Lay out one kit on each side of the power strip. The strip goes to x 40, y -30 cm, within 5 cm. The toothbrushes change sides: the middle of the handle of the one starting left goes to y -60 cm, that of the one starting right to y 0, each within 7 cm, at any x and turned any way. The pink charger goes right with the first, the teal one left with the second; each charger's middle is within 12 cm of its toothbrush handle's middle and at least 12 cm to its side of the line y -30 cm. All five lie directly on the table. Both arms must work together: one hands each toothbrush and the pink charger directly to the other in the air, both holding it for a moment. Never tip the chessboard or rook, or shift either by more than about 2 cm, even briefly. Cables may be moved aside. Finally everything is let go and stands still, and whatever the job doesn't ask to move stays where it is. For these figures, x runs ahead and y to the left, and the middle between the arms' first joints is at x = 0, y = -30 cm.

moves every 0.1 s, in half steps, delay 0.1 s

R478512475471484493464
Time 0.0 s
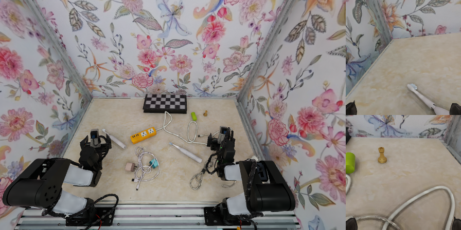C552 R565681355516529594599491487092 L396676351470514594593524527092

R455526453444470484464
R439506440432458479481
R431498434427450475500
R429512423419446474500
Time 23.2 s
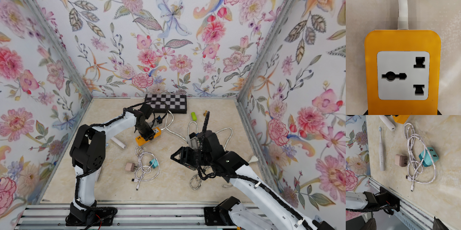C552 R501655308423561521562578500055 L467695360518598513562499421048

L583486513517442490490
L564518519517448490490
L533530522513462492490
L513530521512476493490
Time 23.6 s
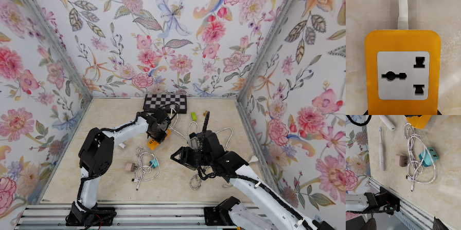C552 R501655308423561521562578500055 L481696356516597520577501436048

L500522522511486495490
L500516522509490497490
L494512515507492500490
L492510509503494502490
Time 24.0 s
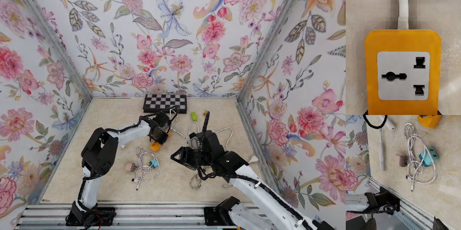C552 R501655308423561521562578500055 L483701358517596524581500441048

L490510508502496504525
L489508505502496504525
L489508505502496504523
L488508504501496506500
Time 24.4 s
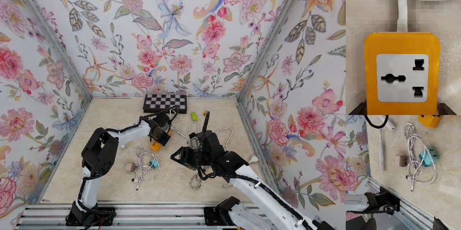C552 R501655308423561521562578500055 L483701358518595525581500442070

L485508504501496506500
L486508503501496506500
L486508503501496506500
L477486492497494508500
L467462480493492510500
L452422475491470510484
L439382473489446509484
L407366483492420504491
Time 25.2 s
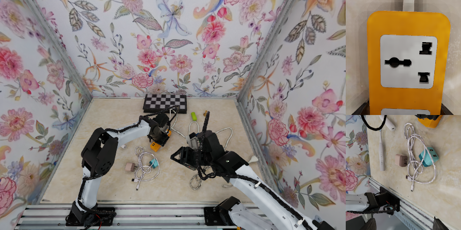C552 R501655308423561521562578500055 L480700355512597520585500447061

L382360495500400500500
L349398495500388500500
L333436491498384503500
L329470478494384506500
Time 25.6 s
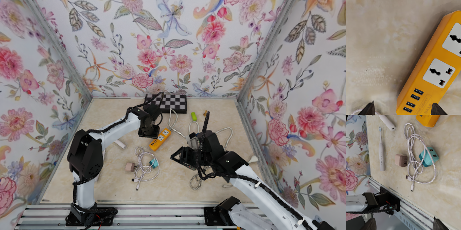C552 R501655308423561521562578500055 L463683354503598521600498496056

L335480473496386507500
L340476476501388506500
L342470480506388506500
L351480496513394506500
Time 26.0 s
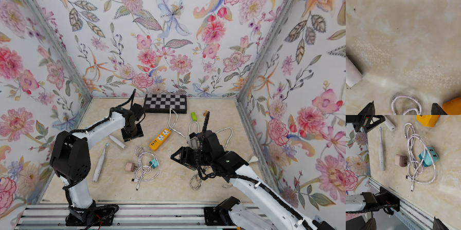C552 R501655308423561521562578500055 L442685352492599514590502543056

L358496503514400507500
L399518499508432506500
L436532495505464503500
L469516499505486503500
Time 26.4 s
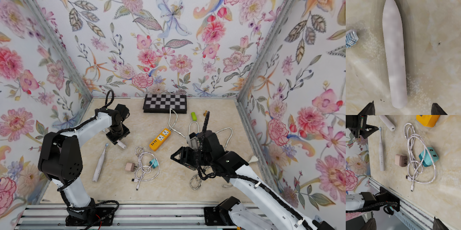C552 R501655308423561521562578500055 L422689351484598509561503579056

L484502502505494503500
L489488505507496504500
L491488503504498505500
L489488498504498505500
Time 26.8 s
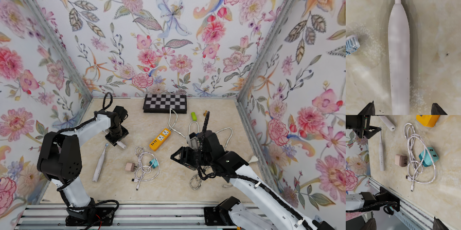C552 R501655308423561521562578500055 L422691351485598510560501580056

L488488497
L488488497
L486486495
L486486495
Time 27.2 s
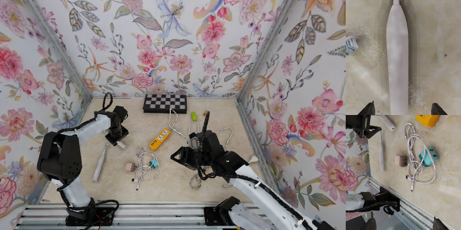C552 R501655308423561521562578500055 L422691352485598510560501580056

L486486495
L487486494
L486486495
L487488494
L489488495
L489486495
L488486497
L488486497
L488486497
L488486497
L488486497
L491486496
L493486496
L496490495
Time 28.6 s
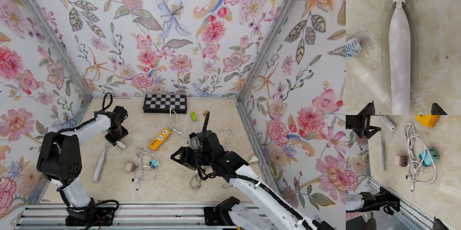C552 R501655308423561521562578500055 L421691352483598511560501580056

L498494496
L498496496
L499494497
L499494497
L504518501503500499500
L509542504506498499500
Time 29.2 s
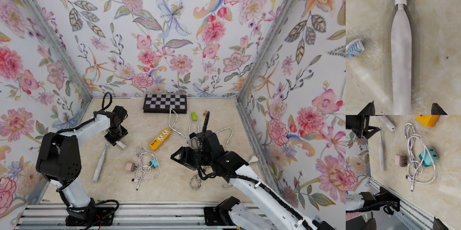C552 R501655308423561521562578500055 L421690351483598511559501580056

L503556507
L495556514
L493552517503500499500
L491554513
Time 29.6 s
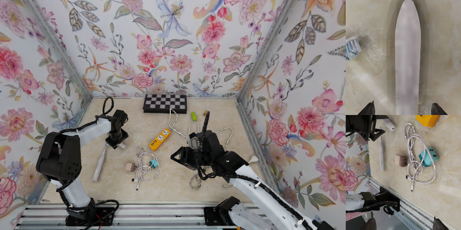C552 R501655308423561521562578500055 L421697350483598512559501581056

L492542509
L494528506
L496518507497502501460
L493516503497502501460
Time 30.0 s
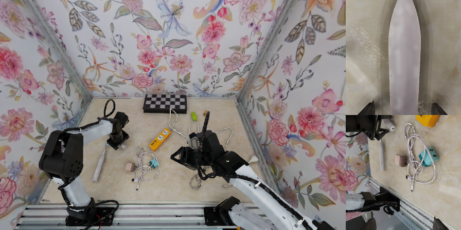C552 R501655308423561521562578500055 L420701351483598512558500581039

L493516503496502499461
L495516504496502499477
L496516502496502499477
L498516503496502499477
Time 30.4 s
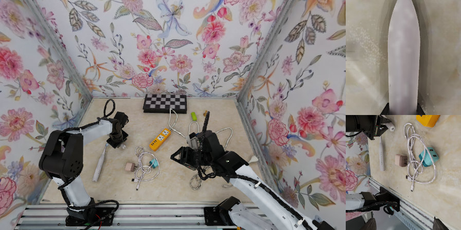C552 R501655308423561521562578500055 L420701351482598512558500581023

L498516503
L498516503
L502488494493502500490
L504462483488504499490
L522418486498516482490
L541380494511526466490
L585366499527540449490
L619370506538548441490
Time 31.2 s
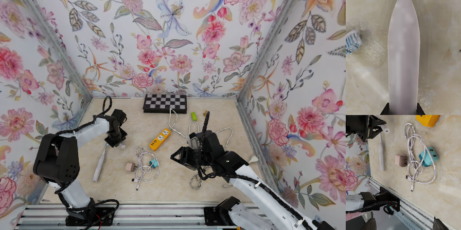C552 R501655308423561521562578500055 L423691348490599513563496578023

L649410497537556438490
L667446485533560440490
R495494533504500501500 L674466478530564441490
R489488563509500504500 L674462482533564440490
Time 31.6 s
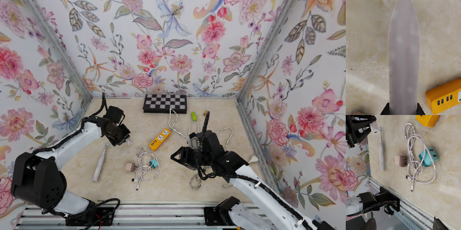C552 R501656308424561522562578500055 L440678345520594527574468559023

R486486614514502505500 L674448489538564436490
R482478645519502508500 L675438491541564436490
R474478663522504507500 L673438487541564436490
R465486667523504506500 L670440484541566439490
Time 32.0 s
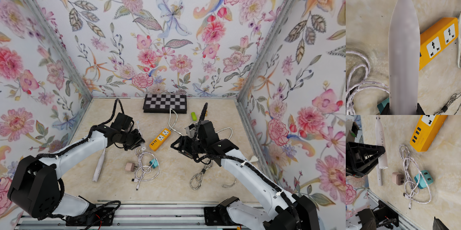C552 R501658326426562526564577496055 L463677340549583526576444533023

R451504619517502504500 L640448489535554449490
R444520576511500502500 L613460494527542460490
R459512535508500503500 L574472502519528472490
R470498516506500502500 L547478505513518480490
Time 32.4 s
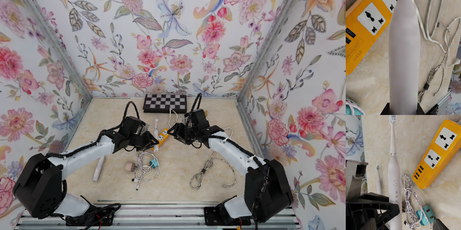C552 R496663344427561530564577497055 L480673336569569522569428510023

R482484512508500503500 L532480507511514483490
R488482511508500503500 L525482505510512485490
R487484508505498503500 L524484504509512487490
R488484507 L522486503508510488490
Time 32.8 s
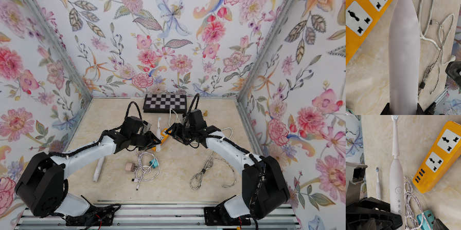C552 R494663345427561531563577498055 L482672336572566521567426507023

R488486507 L521486505508510488490
R489486505 L521486505508510488490
R489488505 L521486505508510488490
R488488504 L521486505508510488490
R488488504 L521486505508510488490
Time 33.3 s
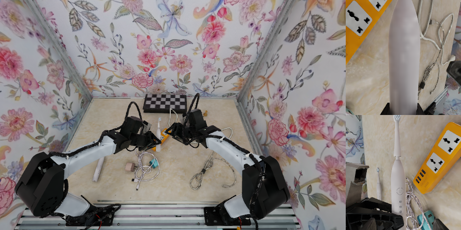C552 R494663345427561531563577498055 L483672336572566521566425506023

R488488504 L519488503507510490490
R489488505 L515490503506508494490
R488488504 L509492501505504496490
R491490503 L506492502
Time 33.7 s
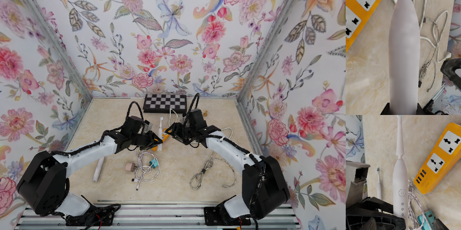C552 R494662345427560532563578499055 L484672337575563520564423503023

R489492502 L506492502
R490494500 L504494501
R490494500 L504494501
R490494500 L503496499
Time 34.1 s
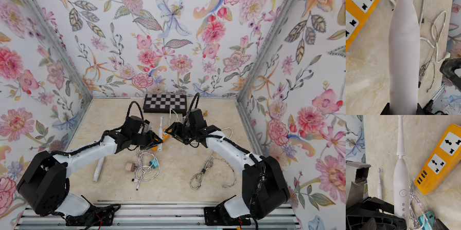C552 R494662345427560532563578499056 L485671337575562521563423502023

R490494500 L503496499
R490494500 L503496499
R492494502 L503496499
R494496501 L503496499
L503496499
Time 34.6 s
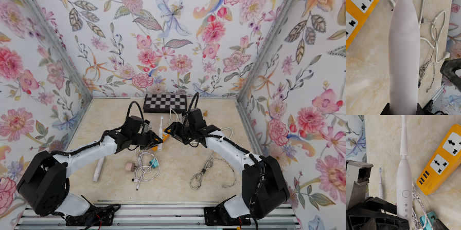C552 R493661346426559532563578500056 L485671337575562521563423502023

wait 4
R479510513502502501500
R459520525506504502500
R445536531504504501500
R443542534504506501500
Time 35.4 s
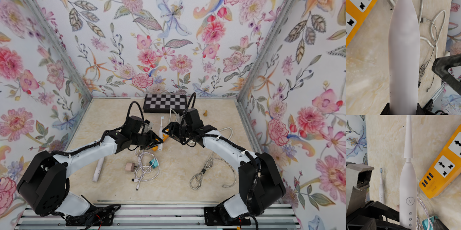C552 R489664347425559531562578500056 L485671337576562520563423501023

R457532531504506501500
R469522528504506501500
R485506522504506501500
R496498517506506499500
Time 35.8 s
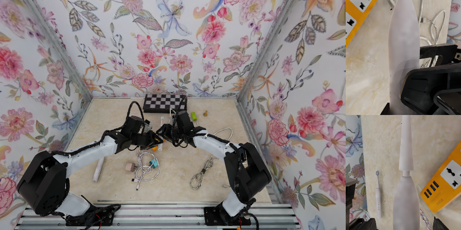C552 R481671349425559530562578500056 L485671337576562520563423501023

R501496513506506499460
R503500509504504498460
R504500508501504498463
R499494504503502502477
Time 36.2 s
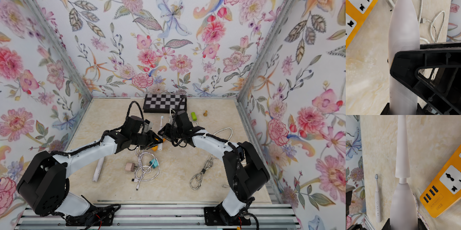C552 R481671350427560532563578499023 L485671337576562521563422501023

R499494504503500502478
R499494504503500502478
R499494504
R499494504
R499494504
R499494504
R499494504
R499494504
R499494504 L500500500500500500533
R499496504 L500500500500500500533
R499496504 L500500500500500500528
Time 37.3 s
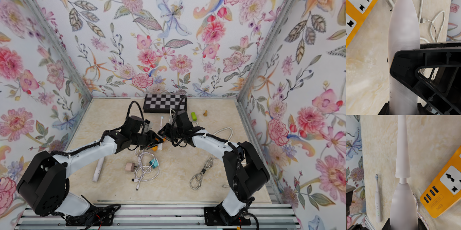C552 R481670351426559533562578500023 L485671337576562520563422501040

R501504496
R503508492 L497500505
R504510491493500496490 L495502504
R504512491493500496490 L495502504
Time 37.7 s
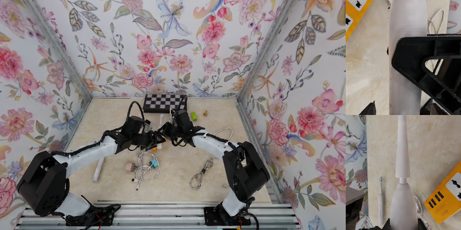C552 R480669352425557534561579502023 L485671336576562520563422501054

R504512491493500496490 L471494493497500505500
R506512492493500496490 L447486479494504508500
R537518477491502492490 L423478472513516528517
R571526463488502485490 L404472474532526546517
R622532466485516473490 L404482471543542558510
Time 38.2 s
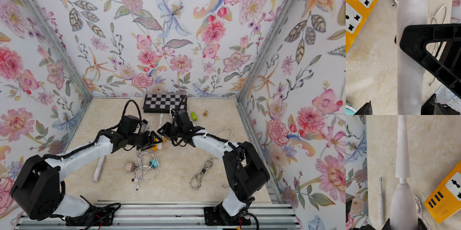C552 R481670351425557534561579502023 L480668335574565519566425495066

R661528476485530461490 L403500466545552569500
R674524511485538454490 L400526459540560573500
R673532533483540447490 L399538453536564575500
R671544550478538444490 L401544450532572575500
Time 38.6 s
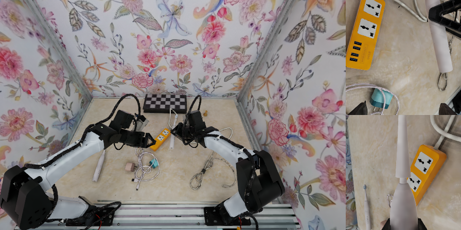C552 R505671354442569543571569487023 L468664331558579519577454456071

R667544560476538443490 L405544451530576573500
R664550558470536441490 L410544451525582570500
R664554550464536442490 L413548451522586568500
R666550544462534443490 L413548451514588565500
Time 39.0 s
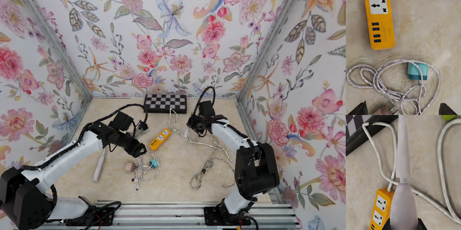C552 R524673369464580549579553470023 L459669327541590515567482428071

R669548539459532443490 L414550449510590564500
R668544537455532441490 L417554448502592562500
R667542535453530441490 L417558448496594563500
R649566526452530446490 L420572451489594560500
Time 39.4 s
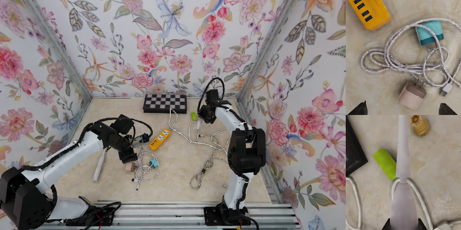C552 R547676385492589544581532451023 L450672323522597511531504405071

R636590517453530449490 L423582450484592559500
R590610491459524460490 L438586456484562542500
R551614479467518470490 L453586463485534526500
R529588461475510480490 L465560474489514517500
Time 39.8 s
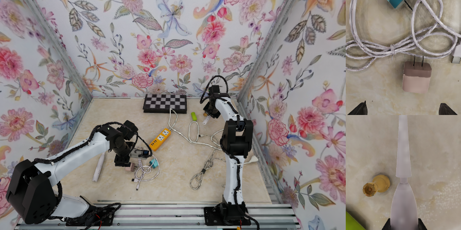C552 R563688396514593534578511439023 L443682319505600504492504400071

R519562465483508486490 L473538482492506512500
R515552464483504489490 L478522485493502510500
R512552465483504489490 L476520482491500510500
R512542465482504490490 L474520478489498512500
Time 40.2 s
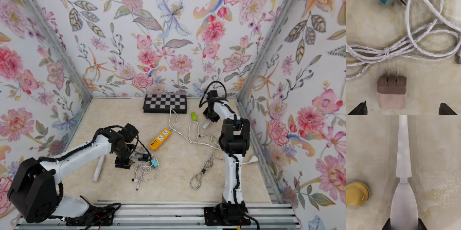C552 R564696396517594531577507436023 L443686319505600505486506401071

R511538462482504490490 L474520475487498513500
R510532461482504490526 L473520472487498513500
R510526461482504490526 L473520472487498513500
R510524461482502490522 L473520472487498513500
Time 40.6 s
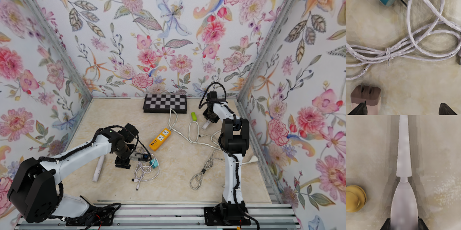C552 R565699396517593531577507436047 L443686320505600505486506401071

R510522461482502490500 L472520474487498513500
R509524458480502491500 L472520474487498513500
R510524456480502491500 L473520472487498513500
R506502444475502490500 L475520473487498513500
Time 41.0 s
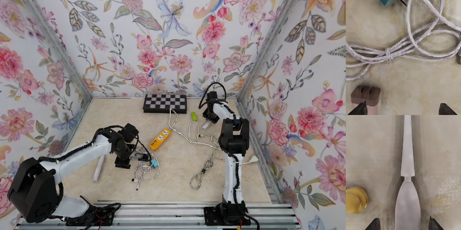C552 R565699396517593532577507436048 L443686320505600505485506401071

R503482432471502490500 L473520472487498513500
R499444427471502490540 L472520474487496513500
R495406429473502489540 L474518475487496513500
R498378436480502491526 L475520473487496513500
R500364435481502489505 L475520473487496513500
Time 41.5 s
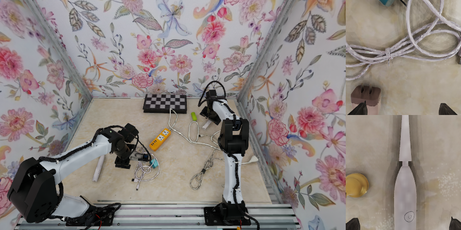C552 R563693394517595527577504436088 L443686320505600505485506401071

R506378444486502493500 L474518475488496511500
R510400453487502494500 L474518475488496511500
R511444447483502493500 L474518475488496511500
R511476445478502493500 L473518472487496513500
